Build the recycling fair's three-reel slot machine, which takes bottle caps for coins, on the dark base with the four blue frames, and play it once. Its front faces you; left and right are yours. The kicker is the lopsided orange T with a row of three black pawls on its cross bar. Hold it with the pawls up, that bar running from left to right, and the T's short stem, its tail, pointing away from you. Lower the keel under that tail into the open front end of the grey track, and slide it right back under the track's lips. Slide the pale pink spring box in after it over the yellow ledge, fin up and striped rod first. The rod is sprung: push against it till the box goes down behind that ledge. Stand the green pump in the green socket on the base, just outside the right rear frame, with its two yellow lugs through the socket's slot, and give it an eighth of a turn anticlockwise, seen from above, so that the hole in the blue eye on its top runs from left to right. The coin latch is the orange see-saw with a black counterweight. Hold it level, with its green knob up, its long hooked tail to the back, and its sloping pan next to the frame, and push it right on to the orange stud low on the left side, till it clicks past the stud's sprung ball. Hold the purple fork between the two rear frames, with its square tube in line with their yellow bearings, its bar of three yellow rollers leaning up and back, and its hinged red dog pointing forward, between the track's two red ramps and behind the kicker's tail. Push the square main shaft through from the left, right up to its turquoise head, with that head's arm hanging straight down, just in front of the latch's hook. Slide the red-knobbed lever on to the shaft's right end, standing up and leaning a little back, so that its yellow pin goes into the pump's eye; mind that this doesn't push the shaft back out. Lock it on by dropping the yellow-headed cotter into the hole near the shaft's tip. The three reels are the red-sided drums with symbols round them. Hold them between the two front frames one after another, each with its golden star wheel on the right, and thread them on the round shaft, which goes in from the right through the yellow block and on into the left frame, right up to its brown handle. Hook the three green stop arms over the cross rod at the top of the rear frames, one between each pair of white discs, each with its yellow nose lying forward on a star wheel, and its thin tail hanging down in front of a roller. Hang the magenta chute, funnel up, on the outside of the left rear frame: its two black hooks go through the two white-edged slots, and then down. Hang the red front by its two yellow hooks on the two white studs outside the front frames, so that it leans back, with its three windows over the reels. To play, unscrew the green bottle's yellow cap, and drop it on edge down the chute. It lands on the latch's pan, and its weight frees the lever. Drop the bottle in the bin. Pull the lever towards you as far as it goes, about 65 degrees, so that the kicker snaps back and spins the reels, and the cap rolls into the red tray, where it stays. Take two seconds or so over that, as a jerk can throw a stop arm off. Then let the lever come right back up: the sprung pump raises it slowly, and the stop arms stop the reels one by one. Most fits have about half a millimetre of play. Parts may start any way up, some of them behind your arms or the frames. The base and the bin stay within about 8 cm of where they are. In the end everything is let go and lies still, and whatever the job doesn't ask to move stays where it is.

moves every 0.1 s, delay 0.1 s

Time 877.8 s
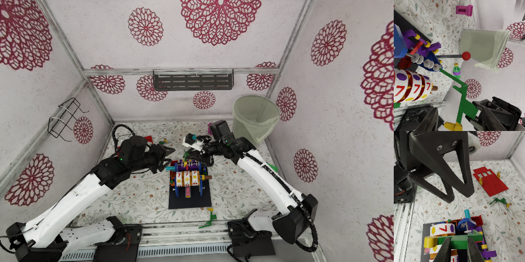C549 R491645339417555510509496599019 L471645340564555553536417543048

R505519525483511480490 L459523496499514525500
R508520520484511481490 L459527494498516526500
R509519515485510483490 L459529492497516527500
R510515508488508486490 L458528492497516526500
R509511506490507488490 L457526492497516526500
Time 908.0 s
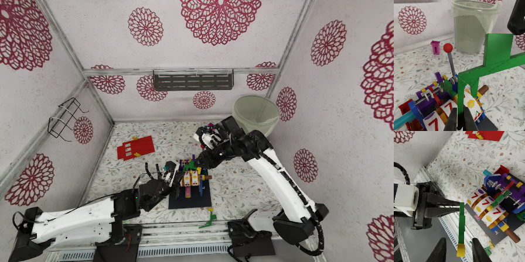C549 R501637323429570506554549569030 L487656323560532573578494438006

R491508508501504500500
R492507507501504501500
R491508506
R491510505
R491509505
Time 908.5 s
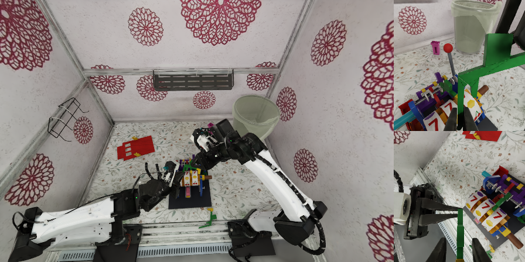C549 R499639323430571508556548568030 L487656323560532573578494438006

R491509505
R493506505
R495503504
R496502504
R497503503
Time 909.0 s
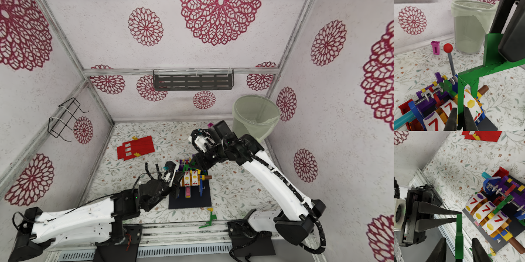C549 R497641324430571509556548568030 L487656323560532573578494438006

R497503502
R497503502
R497503502
R498501502
hold
